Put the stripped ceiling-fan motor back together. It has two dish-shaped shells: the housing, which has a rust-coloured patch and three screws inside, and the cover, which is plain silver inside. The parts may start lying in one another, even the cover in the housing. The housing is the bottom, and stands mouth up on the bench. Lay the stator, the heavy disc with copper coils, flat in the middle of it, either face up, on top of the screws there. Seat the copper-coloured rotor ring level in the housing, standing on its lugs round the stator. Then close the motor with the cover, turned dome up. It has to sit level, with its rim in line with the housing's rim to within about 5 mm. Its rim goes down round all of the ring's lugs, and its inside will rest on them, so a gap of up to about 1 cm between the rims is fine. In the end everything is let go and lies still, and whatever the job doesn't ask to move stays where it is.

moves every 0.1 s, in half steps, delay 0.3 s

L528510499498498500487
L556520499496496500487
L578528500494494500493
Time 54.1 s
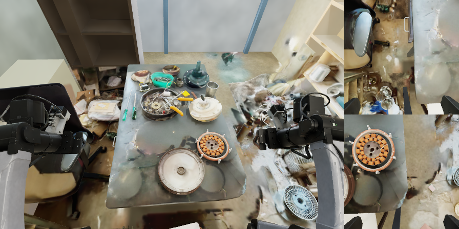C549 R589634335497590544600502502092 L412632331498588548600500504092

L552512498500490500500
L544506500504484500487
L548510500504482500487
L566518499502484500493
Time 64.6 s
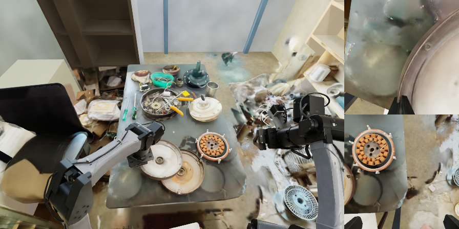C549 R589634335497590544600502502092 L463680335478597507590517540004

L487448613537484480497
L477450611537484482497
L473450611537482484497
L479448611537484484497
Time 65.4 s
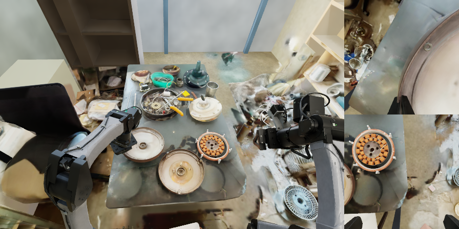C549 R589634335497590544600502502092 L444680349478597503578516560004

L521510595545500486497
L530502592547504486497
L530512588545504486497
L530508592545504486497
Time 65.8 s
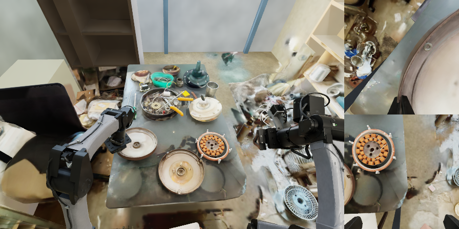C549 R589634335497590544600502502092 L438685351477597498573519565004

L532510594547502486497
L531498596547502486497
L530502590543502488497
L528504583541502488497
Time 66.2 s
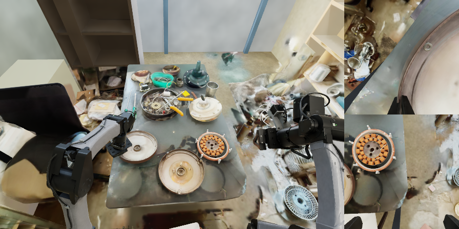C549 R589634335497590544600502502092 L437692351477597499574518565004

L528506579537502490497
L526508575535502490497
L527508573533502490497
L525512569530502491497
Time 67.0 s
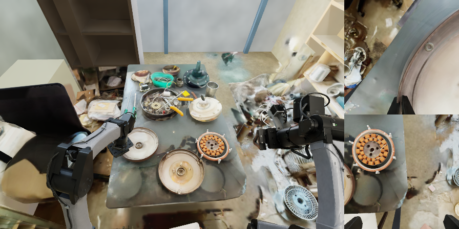C549 R589634335497590544600502502092 L438697355479598506574512566004

L523506559524502493496
L521506557524502493496
L521504555522502493496
L521504555522502493496
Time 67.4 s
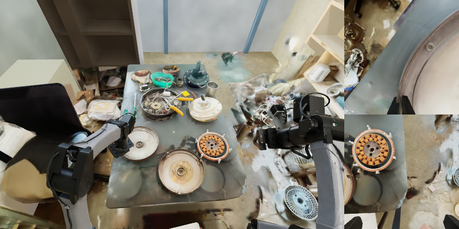C549 R589634335497590544600502502092 L439698356480598508574510566005

L520504551520502493496
L520504551520502493496
L520504551520502493496
L518502547518502495496
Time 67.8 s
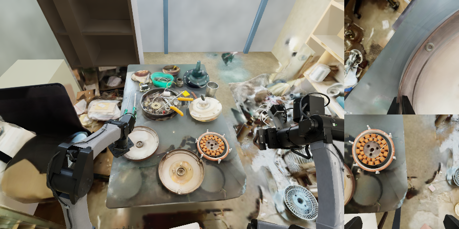C549 R589634335497590544600502502092 L439698356480598509574509566005

L516500543518502495496
L516500541516502495496
L514500537516502497496
L512498535514500497496
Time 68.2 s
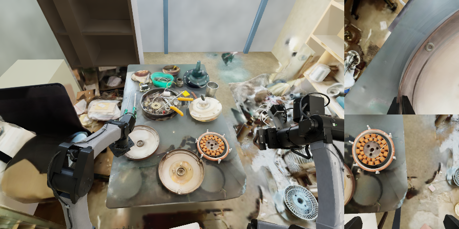C549 R589634335497590544600502502092 L439699358481598511574507566005

L509496528512500497496
L507496528512500497496
L509496528512500497496
L509496528512500497496
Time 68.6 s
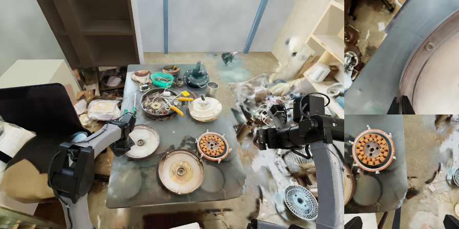C549 R589634335497590544600502502092 L440699359482598512575506566004

L509496528512502497496
L509496528512502497496
L511496529512502497496
L511496529512500497496
L511496529512500497496
L509496528512500497496
R493518522498498500485 L507498524512502497516
R488536545496496500485 L507498518512502497516
R485550563494496498492 L505498514512500497513
R482558575494496498485 L507486518514500497519
R484558577496496496485 L509480522514500497519
R486552573498498496492 L511476527516502497510
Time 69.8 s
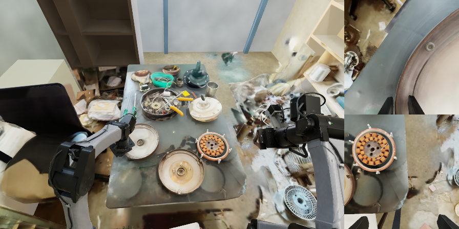C549 R588637337496591541600503504078 L439701358481598512574506566019

R489556572500498496485 L509456526516502495500
R487558571500498496485 L509440526514500495500
R487558569498498496492 L509426526516500495500
R487562569498498496485 L511408529516500495507
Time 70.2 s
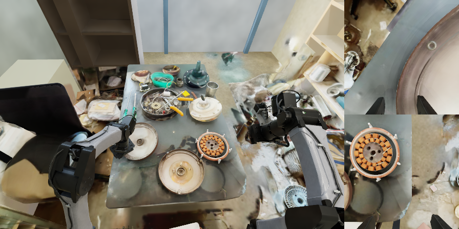C549 R585647347494593536600503508060 L439702357481597511574507566037

R487566569498496496485 L511400525516502495507
R487564563498498496492 L509394522516502495500
R487570561496496496490 L500382506516498495500
R487574557496496496490 L492368494516494495500
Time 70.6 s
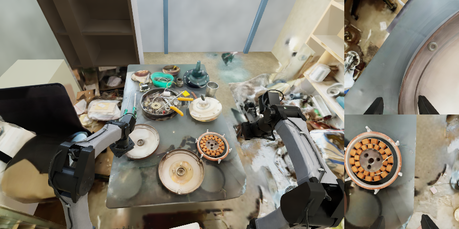C549 R583657357494594533599502511039 L439699358481597511574507566042

R487574555496496496494 L487358485518490495500
R488580549496496496500 L475356473520488495500
R488584545496494496500 L464364462520484495500
R490584542496494496500 L456376454518484495500
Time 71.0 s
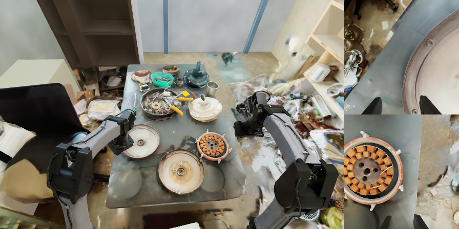C549 R581666364494595530599502513025 L439694358480598510574509566044

R492588534496492496500 L451390444514482497500
R493588528496492496500 L451404436512484499500
R495586522496492494500 L455414436510484498500
R495562518498492496500 L466426452512488499500
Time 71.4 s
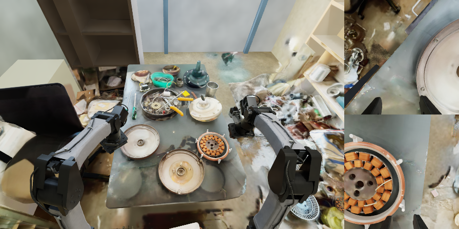C549 R579680371494596526599502515025 L434679352481597512571505571044

R495536514500494496500 L470432459514490499500
R498516510500494496500 L472438463514490499500
R496510506500496496500 L472440463514490499500
R496512502 L475438469516492499500
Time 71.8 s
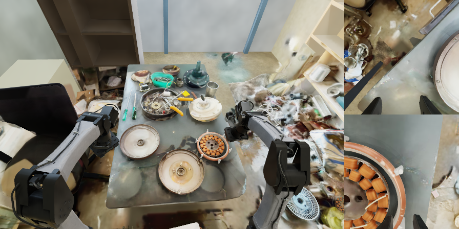C549 R579691373494597524598502517025 L429672344480597510566506574044

R496512502 L479442473516492499500
R498512502 L481446477516494499500
R500510500 L483448479516494499500
R502504500 L483448479516494499500
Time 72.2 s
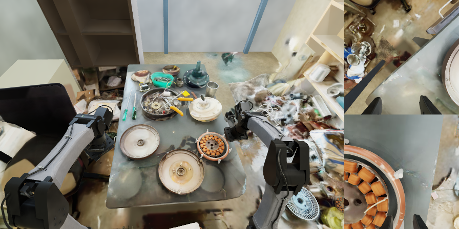C549 R579692374494597525598501518025 L426670340479597509564507576044

L485446479516494499500
L485448481516496499500
L489452485516496499500
L490454490516498499500
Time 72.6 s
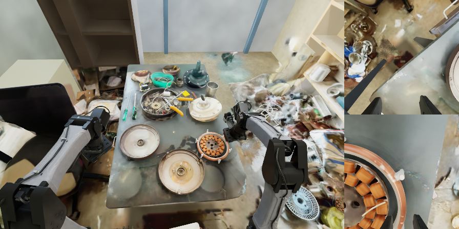C549 R578694374495597524598500519025 L424668337479597508563507578044

L492456492516498499500
L494456494516498499500
L494456494516498499500
L494456494516498499500
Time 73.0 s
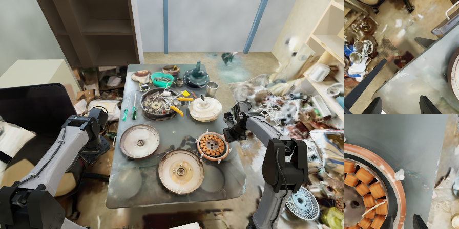C549 R578694374495597524598500519025 L423668336479597508562507578044

L494460494516498499500
L496470498512498499500
L498484500506500500500
L500494504
L502498506
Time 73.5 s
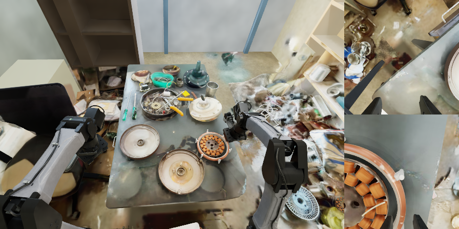C549 R578694374495597524598500519025 L422663335480597513561502579044

L502498506
L502498506
L502498506
L500498506
L500500504
L500502504
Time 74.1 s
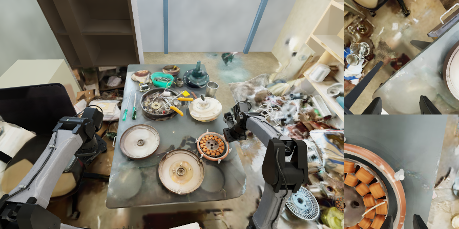C549 R578694374495597524598500519025 L422662334480597514561501579044

hold
hold
hold
hold
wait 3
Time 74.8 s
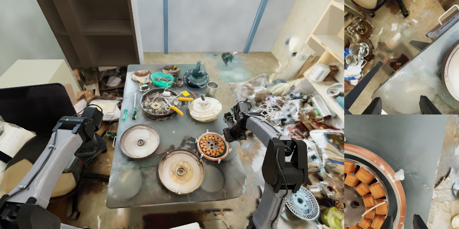C549 R578693374495597524598500519025 L422662335480597515561501579044

hold
R502512498
R504522496500498500500
R504532496
R504540494
R502540490
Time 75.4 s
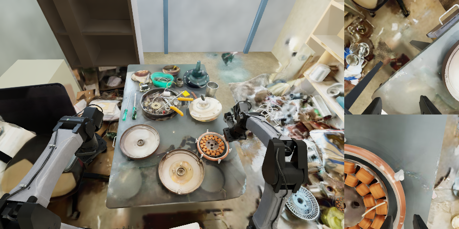C549 R578693374495597524598500519025 L422662335480597514561501579044

R500540490
R500542492
R500546490
R503550488494498502500
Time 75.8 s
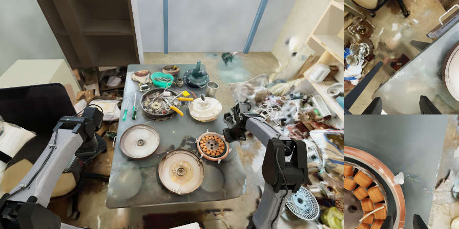C549 R578695375495597526598499520025 L422662335480597514561501579044

R503550486494498502500
R501548486
R501542486
R501536488
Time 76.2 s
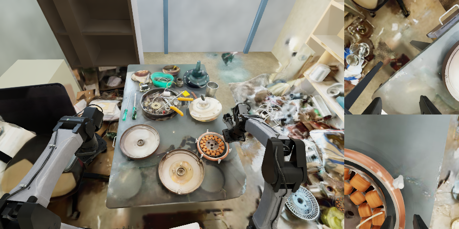C549 R578697375495596526598499520025 L422662335480597514561501579044

R501532488
R501532486
R501532486494500500500
R501532484494500500500
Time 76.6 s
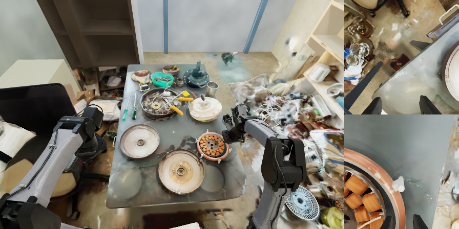C549 R578699375495596526598499520025 L422662335480597514561501579044

R501528486494500500500
R500516492
hold
hold
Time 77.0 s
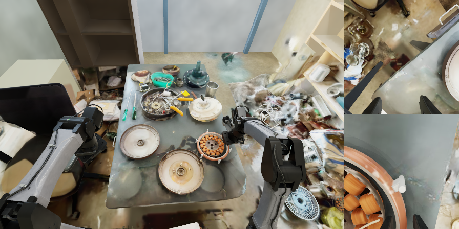C549 R578701375495597525598499520025 L422662335480597514561501579044

hold
hold
hold
R500498498500500500476
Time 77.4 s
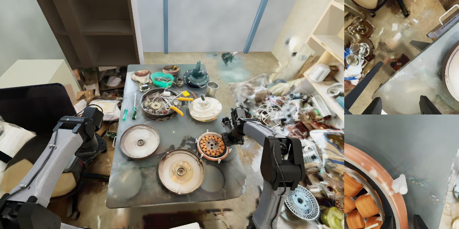C549 R578703374495597524598500520025 L422662335480597514561501579044

R500498498500500500476
R502498498500500500487
R502498498500500500487
R502498498500500500487
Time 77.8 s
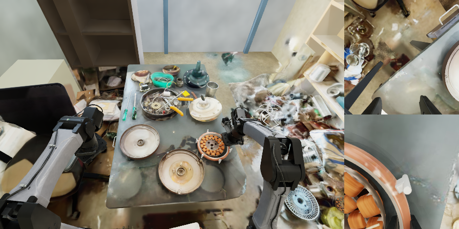C549 R578703374495597524598500521014 L422662335479597514561501579044

R502482498
R500468498
R500450498
R500430500
R500396502
R500364506
R492340506506500502490
R484330501508498502490
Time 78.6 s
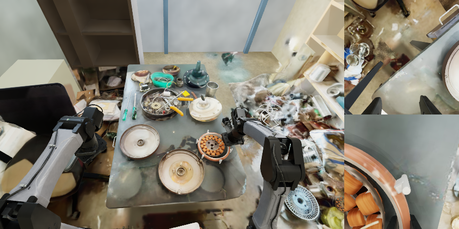C549 R578703373496597523598499521014 L422662335479597514561501579044

R482358497510498504490
R457382484510498506490
R427404472510494506490
R415412474512494509490
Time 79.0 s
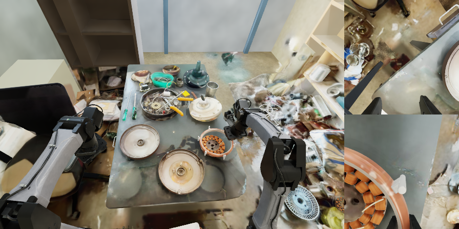C549 R580690374498598519598498521014 L422662335479597514561501579044

R403418473514494511490
R405426471514498511490
R413436470512500511490
R411442468512500511490
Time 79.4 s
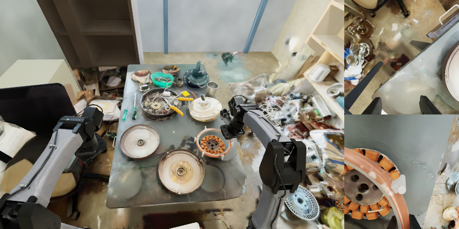C549 R572684371499598518596497526014 L422662335479597514561501579044

R409444468512502511490
R415442470514502511490
R411440474516502511490
R409438474515502513490
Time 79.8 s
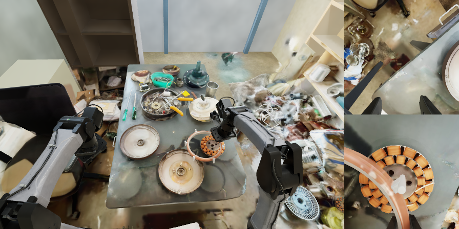C549 R559683366498598517595497531014 L422662335479597514561501579044

R413438478515502513490
R411440478515502513490
R409440478515502515490
R413440480513502515490
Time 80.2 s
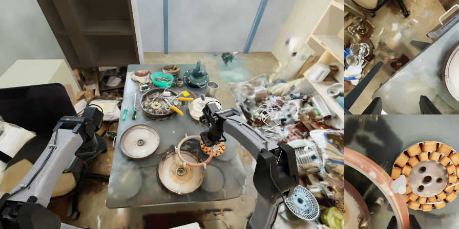C549 R548683361498599517594496535014 L422662335479597514561501579044

R409440480513502515490
R407440482513502515490
R409440486513502515490
R403442485513502515490
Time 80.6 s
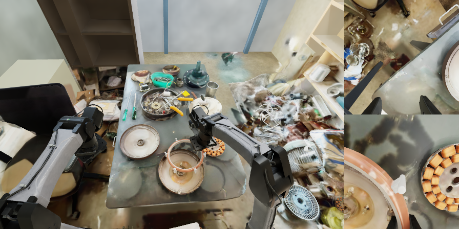C549 R534683355497599517592496540014 L422662335479597514561501579044

R400448487511502515490
R406456488507504512490
R405460483505502512490
R403460483507502512490
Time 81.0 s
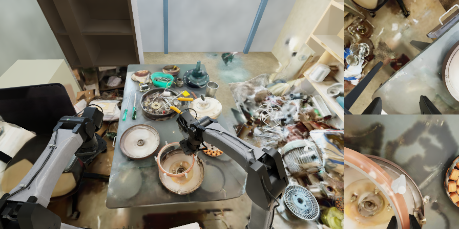C549 R522681350496598519590495543014 L422662335479597514561501579044

R407456484507502514490
R403454481507502514490
R401454479507502514490
R405454481507504514490
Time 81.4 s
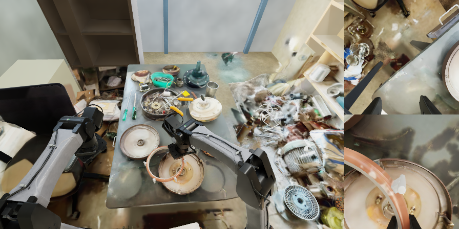C549 R509682346496598519588495547014 L422662335479597514561501579044

R403456479505502514490
R403456475505502514490
R407456478505502512490
R409466476505502512490
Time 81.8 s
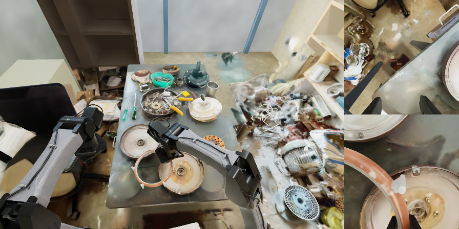C549 R496682341494598519586495551014 L422662335479597514561501579044

R407474474503502512490
R423476478503502512490
R445492485503504512490
R466500492503506512490
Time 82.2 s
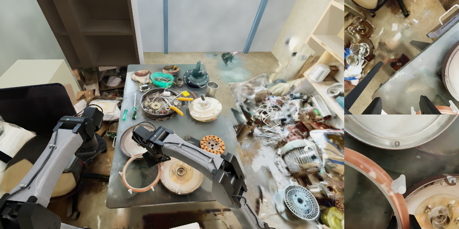C549 R483683337493598520584495554014 L422662335479597514561501579044

R474506501505508514490
R474498505507508516490
R468492508509506518490
R461480512509506522490
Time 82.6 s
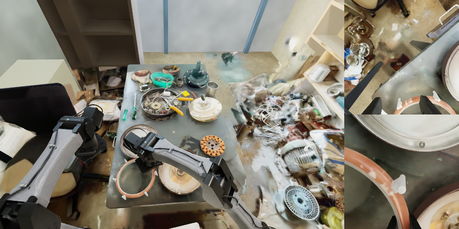C549 R478688334495598518583494555014 L422662335479597514561501579044

R461478514511506523490
R463482512509506522490
R469482513509506520490
R473480511507506518490
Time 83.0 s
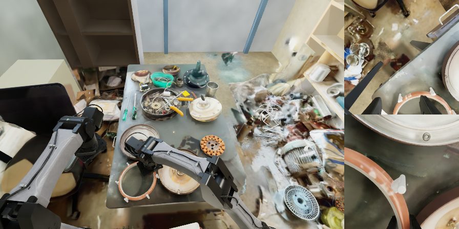C549 R479694333497598517583493555014 L422662335479597514561501579044

R476478507505506516490
R478476505505506514490
R480472505505506514490
R480470505505504514490
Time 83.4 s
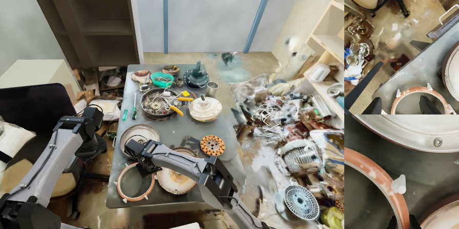C549 R476698333494598519583495555014 L422662335479597514561501579044

R482468507505504514490
R482466505503504512490
R484466503503504512490
R484464503503504512490
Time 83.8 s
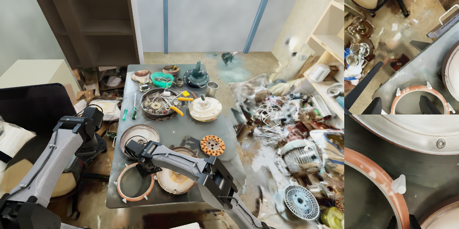C549 R476699333493598519583495555014 L422662335479597514561501579044

R484466503503504512490
R486466505503504512490
R486468505504504510490
R486470505504502510490
R486470505506502508490
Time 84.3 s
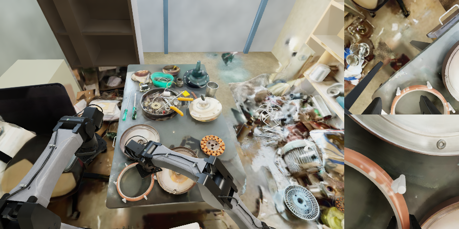C549 R476699333492598519584496554014 L422662335479597514561501579044

R488472505506500508490
R488474505504500508490
R492482508504500506490
R492492506
